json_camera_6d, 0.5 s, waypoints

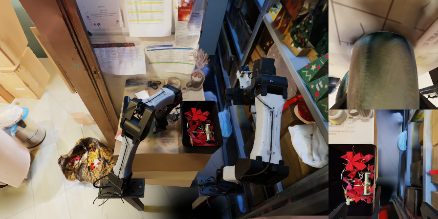R 307 -42 763, 0 11 99, 100 -3 1, 95. L -61 85 968, -47 60 65, 29 80 -52, 78. Camera 921, 0 -55 -83
{"right": {"position": [0.307, -0.042, 0.763], "rotation": [-0.026, -0.994, 0.106, 1.000, -0.025, 0.007], "gripper": 0.095}, "left": {"position": [-0.061, 0.085, 0.968], "rotation": [0.835, 0.053, 0.548, 0.293, 0.800, -0.524], "gripper": 0.078}}

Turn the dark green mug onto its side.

{"right": {"position": [0.307, -0.041, 0.763], "rotation": [-0.026, -0.994, 0.106, 1.000, -0.025, 0.007], "gripper": 0.095}, "left": {"position": [-0.067, 0.073, 0.936], "rotation": [0.862, 0.045, 0.504, 0.279, 0.789, -0.548], "gripper": 0.037}}
